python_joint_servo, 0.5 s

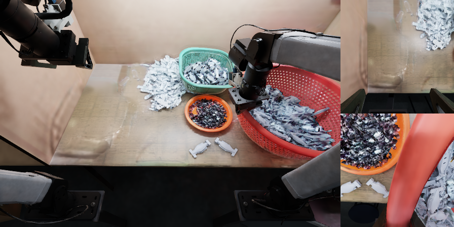R joints 17 91 72 -72 6 7, 266 -247 132, 1 -10 -99, 18 -98 10, 23. L joints -16 78 98 -84 -7 -14, 275 250 314, 45 0 -89, -2 -100 -1, 92. Camera -80 -4 568, 61 0 -79, 0 -100 0
right.servo_j([0.297, 1.595, 1.265, -1.259, 0.104, 0.117])
right.gripper.move(0.023)
left.servo_j([-0.282, 1.360, 1.715, -1.469, -0.125, -0.240])
left.gripper.move(0.092)

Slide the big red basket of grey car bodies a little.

right.servo_j([0.322, 1.612, 1.288, -1.269, 0.081, 0.132])
right.gripper.move(0.000)
